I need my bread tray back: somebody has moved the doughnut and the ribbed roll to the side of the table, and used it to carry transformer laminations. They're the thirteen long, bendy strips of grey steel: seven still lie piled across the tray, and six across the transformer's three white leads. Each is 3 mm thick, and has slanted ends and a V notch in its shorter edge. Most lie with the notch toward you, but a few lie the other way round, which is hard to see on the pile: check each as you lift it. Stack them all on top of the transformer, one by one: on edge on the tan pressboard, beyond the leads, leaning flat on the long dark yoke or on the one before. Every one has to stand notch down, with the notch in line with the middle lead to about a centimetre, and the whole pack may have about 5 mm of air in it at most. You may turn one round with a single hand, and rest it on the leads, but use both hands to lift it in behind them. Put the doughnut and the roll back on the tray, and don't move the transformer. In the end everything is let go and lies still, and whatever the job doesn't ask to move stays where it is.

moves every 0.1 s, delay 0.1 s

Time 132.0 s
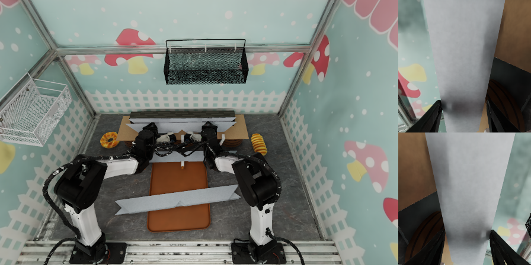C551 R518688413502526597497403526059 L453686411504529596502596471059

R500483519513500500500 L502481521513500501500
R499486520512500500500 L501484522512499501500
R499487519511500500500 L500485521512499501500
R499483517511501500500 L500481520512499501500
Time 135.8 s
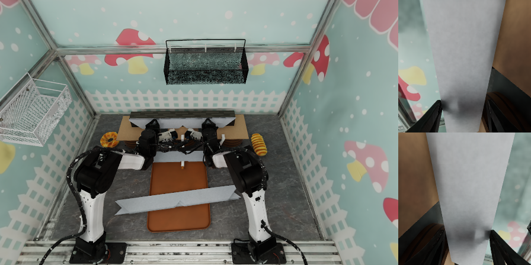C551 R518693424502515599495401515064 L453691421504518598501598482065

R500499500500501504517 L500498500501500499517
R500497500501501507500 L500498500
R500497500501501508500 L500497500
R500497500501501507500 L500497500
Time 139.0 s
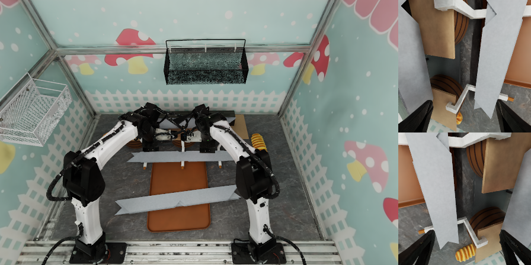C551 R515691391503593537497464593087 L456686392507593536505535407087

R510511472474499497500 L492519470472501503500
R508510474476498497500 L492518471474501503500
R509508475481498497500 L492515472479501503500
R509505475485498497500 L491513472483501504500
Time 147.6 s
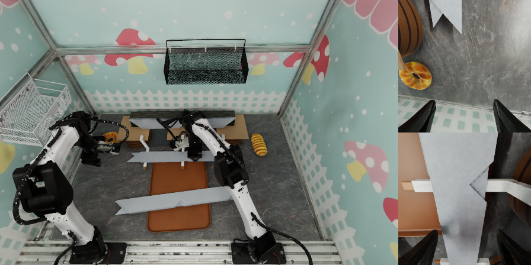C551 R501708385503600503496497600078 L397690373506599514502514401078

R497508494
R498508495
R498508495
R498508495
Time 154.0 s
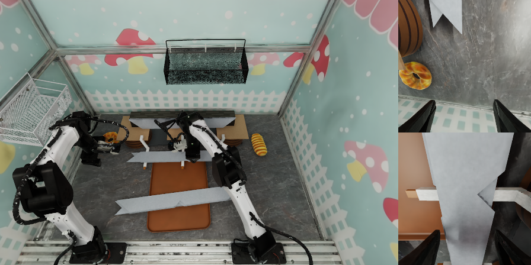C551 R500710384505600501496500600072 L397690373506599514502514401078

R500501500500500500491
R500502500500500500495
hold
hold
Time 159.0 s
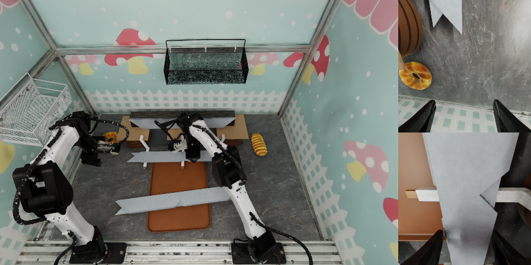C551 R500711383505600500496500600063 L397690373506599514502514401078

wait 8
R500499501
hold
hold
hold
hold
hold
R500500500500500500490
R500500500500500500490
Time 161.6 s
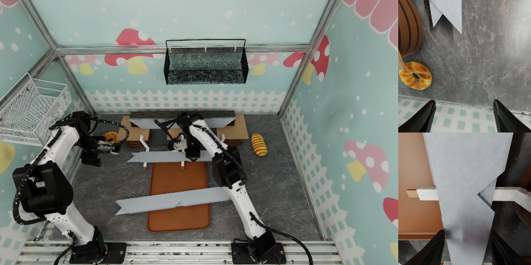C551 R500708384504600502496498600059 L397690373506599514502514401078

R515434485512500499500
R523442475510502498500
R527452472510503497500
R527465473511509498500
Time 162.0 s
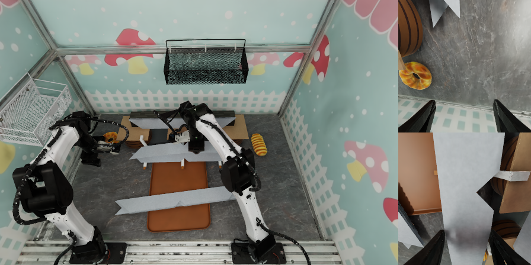C551 R505685379502599517496483599059 L397690373506599514502514401078

R524472478514515501500
R514487490511523504500
R504497502507529506500
R496507511504539510500
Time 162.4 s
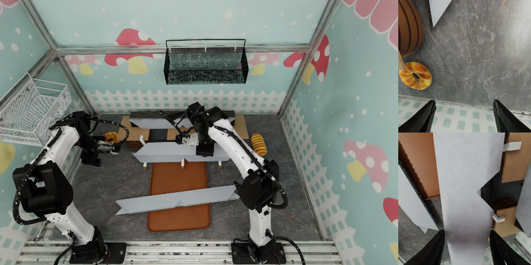C551 R513673369503596526509474596059 L397690373506599514502514401078

R495513510501546512500
R495514508500554514500
R496514507499559516500
R496514507499563517500
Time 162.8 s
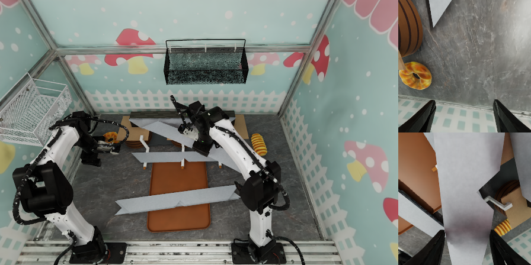C551 R511672370503596527550475583059 L397690373506599514502514401078

R496514507499565518500
R496514507499566518500
R496514507499566518500
R496514507499567518500
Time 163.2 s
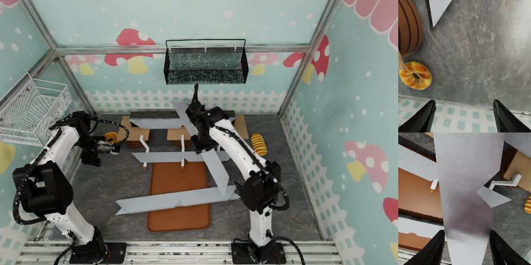C551 R509672370502597525592488538059 L397690373506599514502514401078

R496514507499567518500
R496514507499567518500
R496514507499566518500
R496514507499566518500
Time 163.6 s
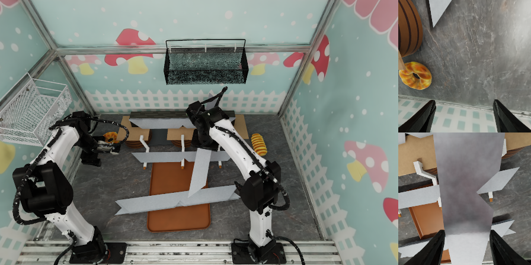C551 R508671372500597524597506477059 L397690373506599514502514401078

R496514507499566518500
R496514507499564517500
R496514507499561517500
R496514507499553514500
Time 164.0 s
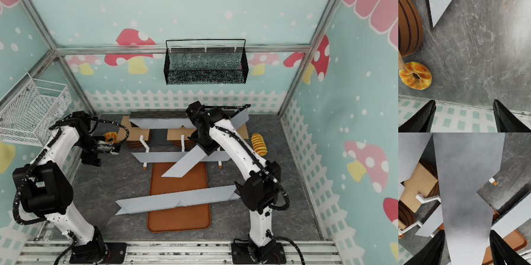C551 R509671374497597524564520426059 L397690373506599514502514401078

R496514507499547512500
R492527512495535508500
R488540518490526505500
R485550523487518503500
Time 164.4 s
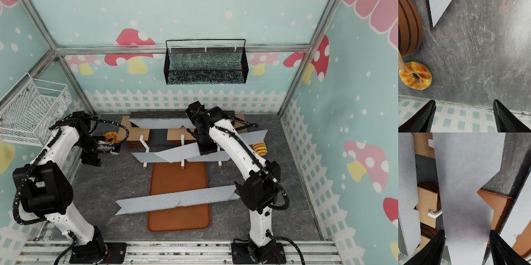C551 R509671376496597524525525406059 L397690373506599514502514401078

R484556520485513501500
R488556515485510500500
R489553512486508499500
R489552508486506498500
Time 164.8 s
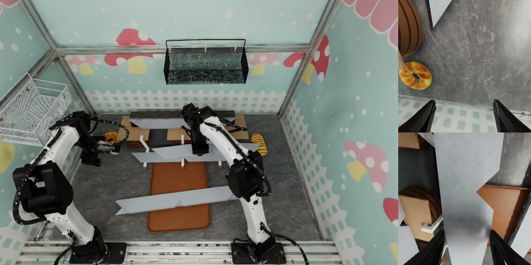C551 R503685382495599513514514402059 L397690373506599514502514401078

R490550504487505498500
R493547501488503497500
R495541499490503497500
R495535499492502497500
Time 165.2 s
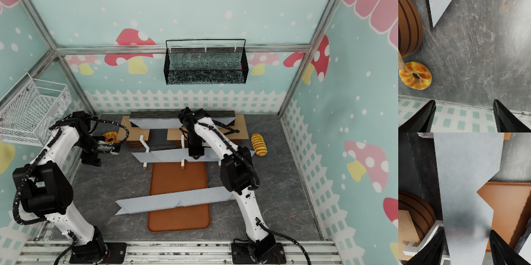C551 R499696384495600503511504401059 L397690373506599514502514401078

R498532499494502497500
R500530499495502497500
R502530499496502497500
R502533498495502496500
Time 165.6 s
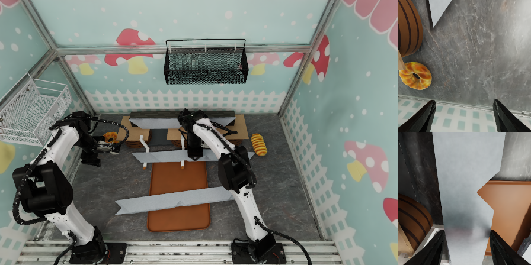C551 R498700384494600501510502401059 L397690373506599514502514401078

R503534497495502496500
R503532499496502497500
R504533498495502496500
R503529498496501496500
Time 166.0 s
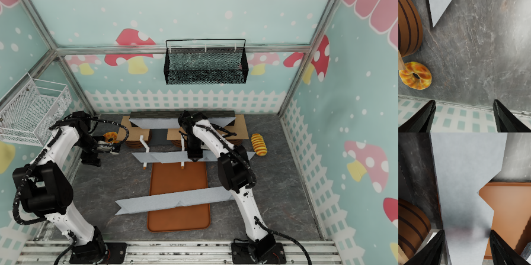C551 R498703384494600501510501400059 L397690373506599514502514401078

R503525498496501497500
R504525498496501496500
R504524497495501496500
R504523496495501496500
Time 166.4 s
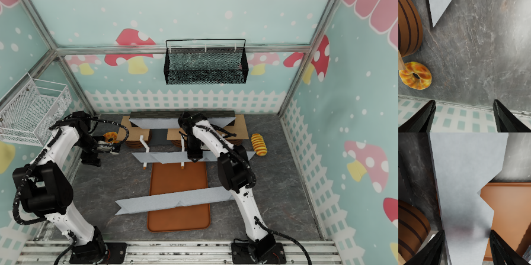C551 R498704385494600501510502400059 L397690373506599514502514401078

R504523497495501496500
R504521497496501496500
R503515497497501497500
R503507498
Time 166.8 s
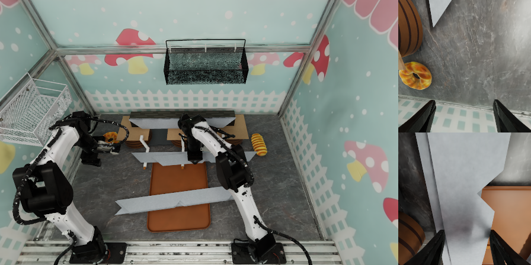C551 R498709384496600497510498400059 L397690373506599514502514401078

R502501500
hold
R501500500500501499519
R501500500500501499519
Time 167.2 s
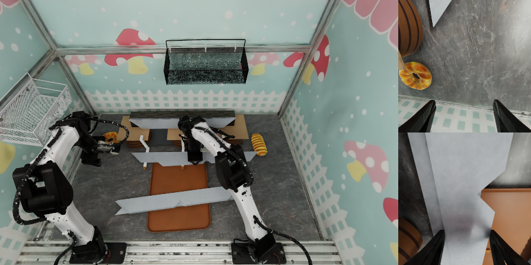C551 R499710384496600497509497400062 L397690373506599514502514401078

R502500500500500499512
hold
hold
hold
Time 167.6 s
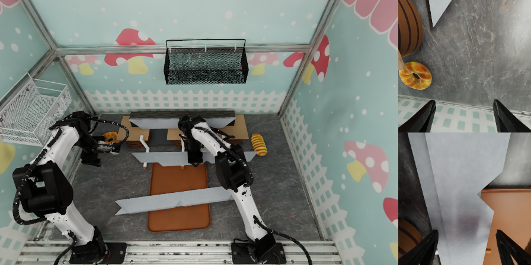C551 R499710384497600497508498400077 L397690373506599514502514401078

R505486499501496500500
R510472499503492500500
R511464500504490500500
R522458502507487501500
R532454505510485502500
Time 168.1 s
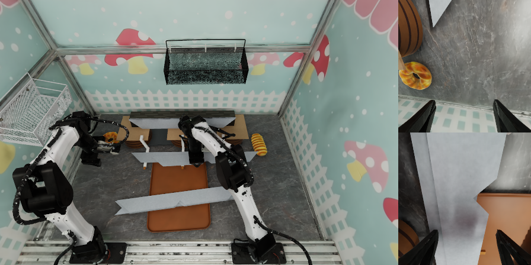C551 R501709383499600496514496401077 L397690373506599514502514401078

R537456506511484503500
R539463509511483503500 L512500501
R538472511511482502500 L524500502
R538478511511481501500 L532500502501499500500
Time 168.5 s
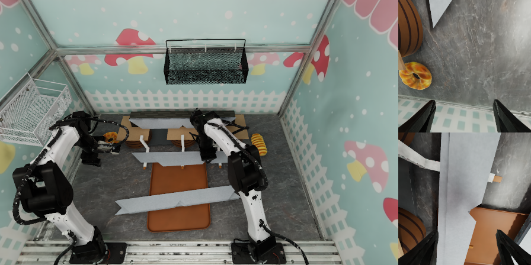C551 R513699382499600500526501403077 L398690373506599514502514401078

R539480511511481501500 L536500502
R539479513512481502500 L534500501501496501500
R538478514513482502500 L531498502502495501500
R538480514513482501500 L531498503502495501500
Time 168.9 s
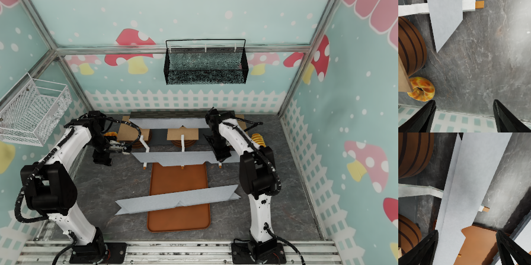C551 R527698383499600504539504408077 L411691373506599513500513401078

R538482514513481501500 L531498503502495500500
R538483513512481500500 L531498503502495501500
R523483513511471499500 L535499505502495501500
R508483511510461497500 L538499507502495501500
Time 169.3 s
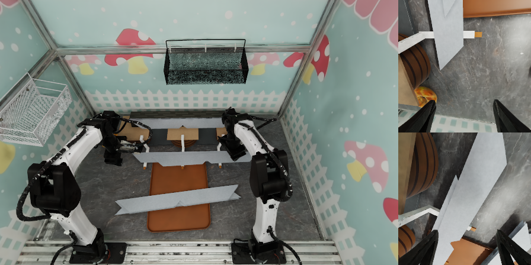C551 R541697383500600507551507414077 L422691373506599514501514401078

R497484510509463497500 L531499508502495500500
R493485507508453495500 L532501509502494500500
R493484507507444494500 L534503509501494501500
R493484507507448494500 L529502509501495501500
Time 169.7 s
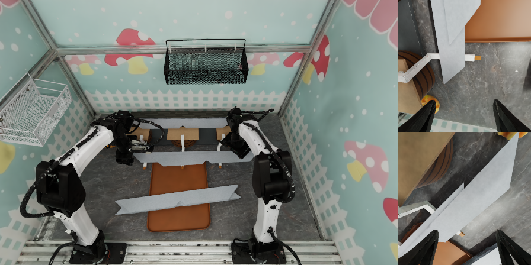C551 R544697383501600508583504444077 L435690374506599516502516401078

R493484507507443493500 L535502508501496501500
R493484507507438492500 L535502507500495501500
R493484507507446494500 L529502507500495501500
R493484507507442493500 L533503505500495501500
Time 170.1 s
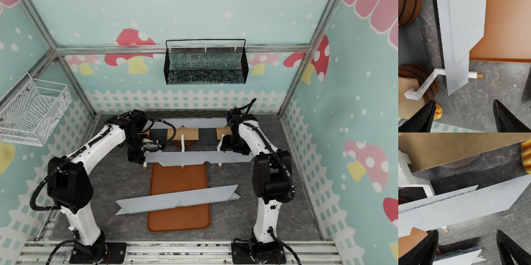C551 R544697381503600508599498486077 L445690376506598518503517402078

R493484507507438492500 L534504504499495501500
R493484507507445494500 L529503505500495501500
R493484507507442493500 L534504504500496501500
R493484507507438492500 L534504503499495502500
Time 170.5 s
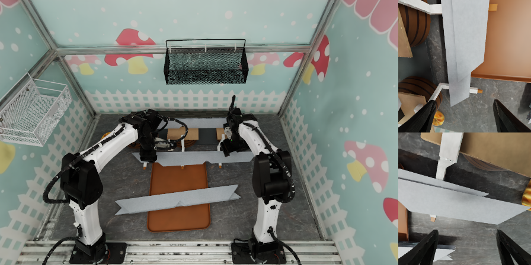C551 R544697380505599510592492538077 L457690377506598518504518402078

R494484507507446494500 L530503505500496502500
R493484507507444493500 L532504504499496502500
R493484507507445494500 L528505502499496502500
R493484507507446494500 L528504503499495502500
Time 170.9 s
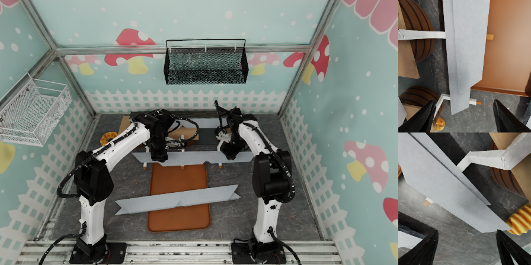C551 R546697379506599512554487583077 L469690379506598519505519402078

R493484507507460496500 L518506500499496502500
R493484506507467498500 L515506500499496502500
R493484506507473499500 L512505501499497502500
R493484506507476499500 L514504503500497502500
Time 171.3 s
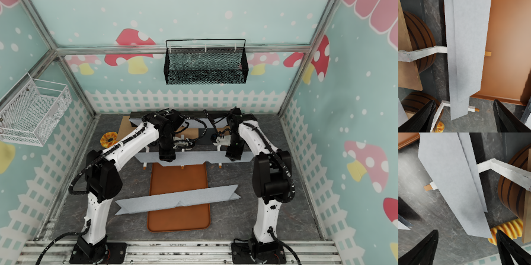C551 R547697380507599513525485596077 L475690379506598518507518402078

R493484506507479500500 L514505502500498502500
R493484505507482500500 L511506500499498503500
R493484505506484501500 L509506501499498503500
R494484504506485501500 L508506502499498502500
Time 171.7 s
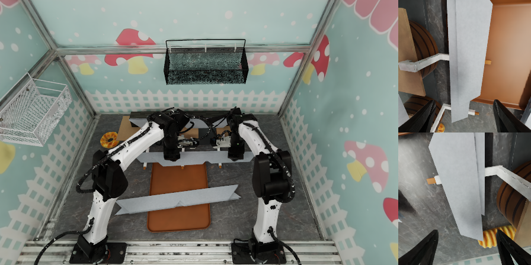C551 R548697380506599515507485599077 L480690379506598519507519402078

R494484504506486501500 L508506501499498502500
R493485504506487501500 L508506500499498502500
R493484504506490502500 L506506500
R494484504506493502500 L503506500
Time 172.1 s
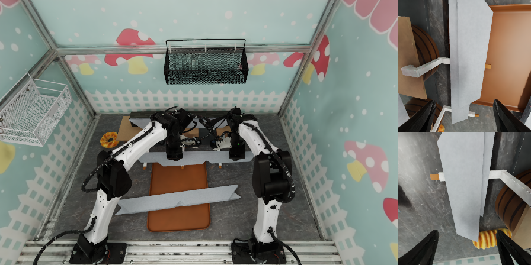C551 R548697380506599515496485599077 L483690380506598519508518402078

R493484504506495503500 L501506500
R493484504506497503500 L501506502
R493484504506497503500 L501506502
R494486504505498503500 L501506502
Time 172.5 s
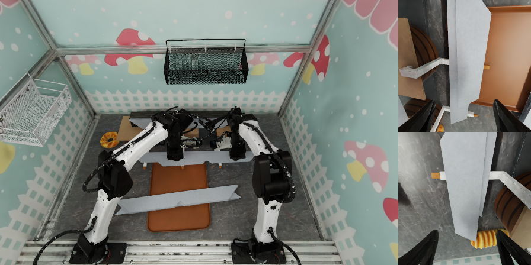C551 R548696381506598517493484598077 L483690379505598518508518402078

R495491503504498503500 L500505501
R496497502 L500503500
R497500501
R499502500
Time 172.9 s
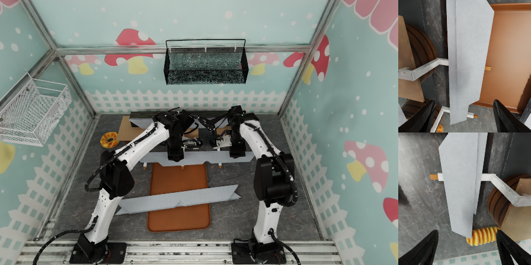C551 R547693382504598521492479597077 L483692380504598518509518402078

R500502499
R500502499
hold
hold
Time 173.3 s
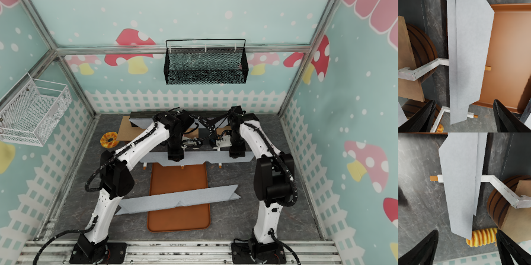C551 R547693382503598521492479597077 L483691380504598518509518402078

hold
R502515500494500499500 L501514500495500500500
R503526501489499498500 L501525500490499499500
R503530501488499498500 L501528500489499499500
R504533501487499498500 L500530497487499499500
R504528500488499499500 L498524497488499498500
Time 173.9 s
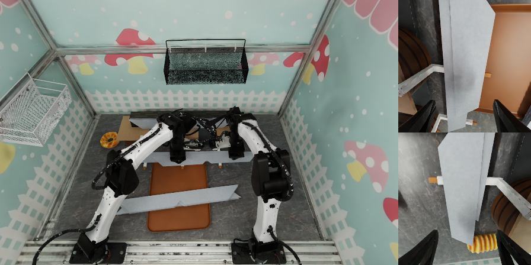C551 R547699382504599515490486599077 L484698380503599512509512401078

R504523501489499499500 L498518499490498497500
R504520501490499499500 L497516498491499498500
R505519499491500499500 L498513497491499498500
R506516498492500499500 L498511496492500498500
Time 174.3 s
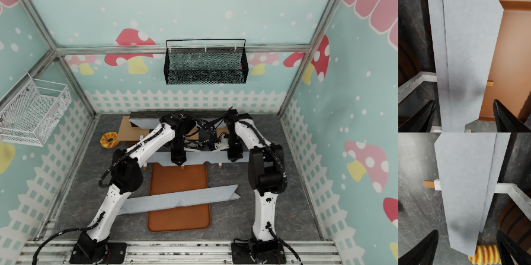C551 R546705383504600507488493599077 L484704381504600505511504401078

R506515498493501499500 L498510496494500499500
R505514498495501500500 L496510496495500499500
R505515498495501500500 L497511497496500499500
R505517498496501500500 L497514497496500499500
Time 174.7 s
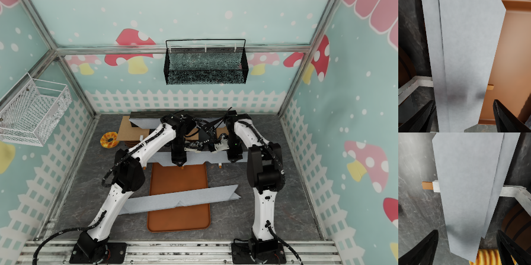C551 R546707383504600505488496599077 L485706381504600502511501401078

R505517498496501499500 L496512497497500499500
R506517497495501499500 L497509498
R506514497495501499500 L498504500
R506514497495501499500 L499498501
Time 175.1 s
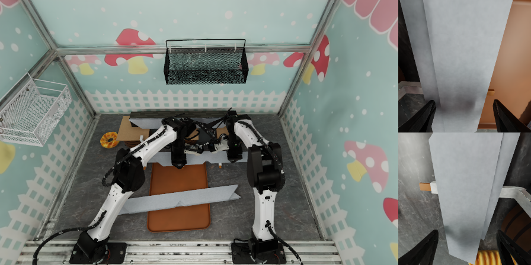C551 R546708383504600505488495599077 L484710379503600499511499401078

R506513497495501499500 L499498501
R506513497495501499500 L499498501
R505511497496501499500 L499499501
R503505498 L499499501
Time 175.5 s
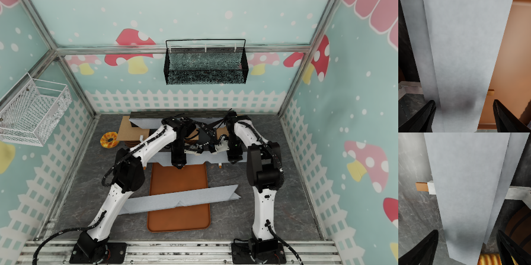C551 R547710383504600502489498599077 L484710379503600499511498401078

L499499501
L499499501
hold
hold
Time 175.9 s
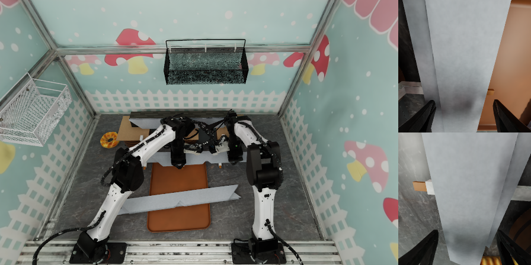C551 R548711382504600501489499599077 L484710379505600498511497401078

hold
hold
hold
hold
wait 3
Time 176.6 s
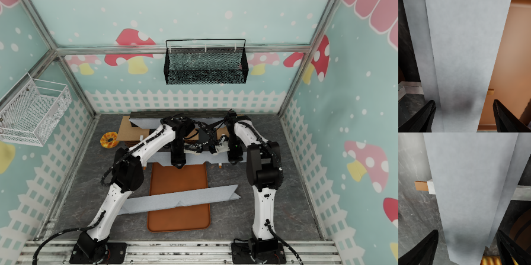C551 R548711382505600501489500599077 L484710379505600498511497401078

hold
R500500501500500500477 L499499500500500501476
R500500501500500500477 L499499500500500501476
R500500500500500500488 L499499498499500501487
R500501500500500500495 L500499498499500501495
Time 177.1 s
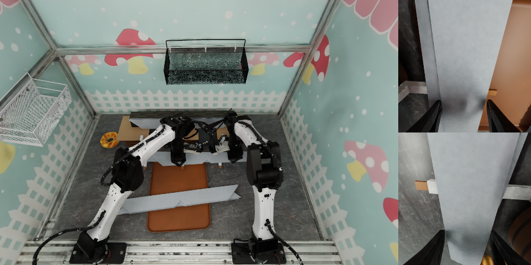C551 R548711382504600501489500599059 L484710380505600499511498401060

R500501500500500500495 L500499498499500500495
R500501500500500500495 L500499498499500500495
R500501500500500500505 L500499498499500501505
hold
hold
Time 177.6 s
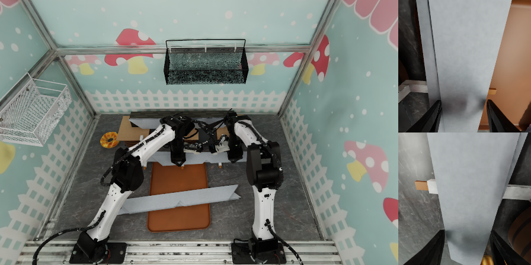C551 R548711382504600501489500599059 L484709380506600499511499401060

L500505498
L500506499
L500506499
L500506499
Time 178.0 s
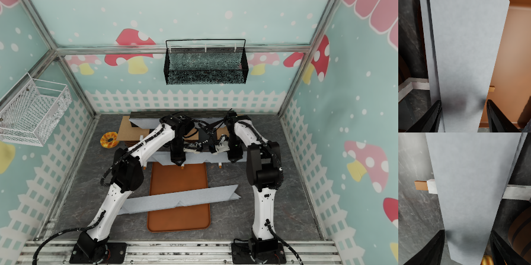C551 R548711382504600501489500599059 L484708380506600499511499401060

L500505499
L500503499
hold
hold
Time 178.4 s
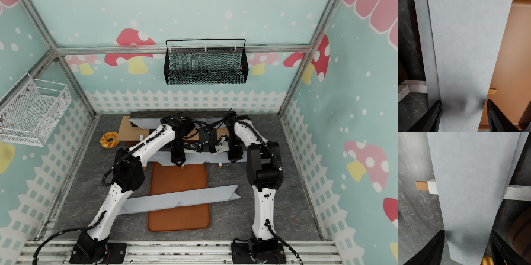C551 R547711382504600501489500599059 L484709380505600499511498401060

hold
R500494500 L500493499501500499500
R500487500502500500500 L500486499502500500500
R501473501510500501500 L499473500509500500500
R501460502517500502500 L497459501517500501500
R495449503524500502500 L490450504524500501500
R489442510530500502500 L485439510530500500500
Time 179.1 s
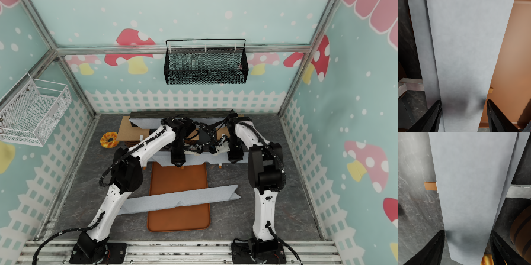C551 R547708380503600505490496599059 L484707378503600503511502401060

R480446516532501502500 L477440517532502500500
R475452519532503501500 L470447520532502502500
R473458520532504501500 L468456522532503503500
R473459520533504501500 L467459523532503503500
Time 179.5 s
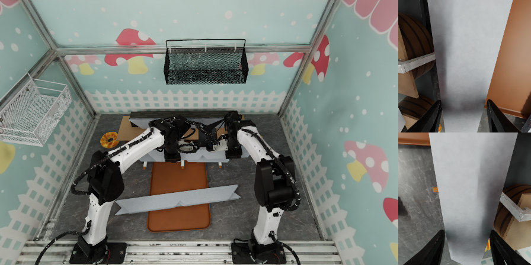C551 R541696380500596528490472595059 L478694378503596527510526404060

R474457521534505501500 L468458525533504503500
R474455523535505501500 L468455526535505502500
R472454524536505501500 L466454526535505502500
R471454524536505501500 L465453526535505503500
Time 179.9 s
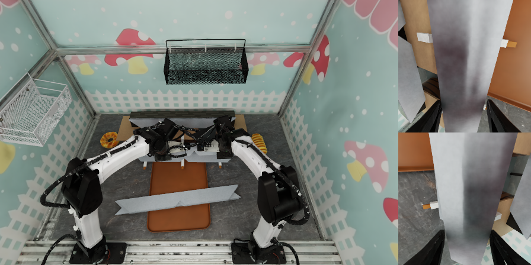C551 R531690382500586550492450586059 L468688381502587549508549413060

R474453524536506501500 L467454527536505503500
R476452524537505501500 L469454527536505503500
R482454524537505501500 L475456527536504503500
R487454524537505501500 L481455527537503504500
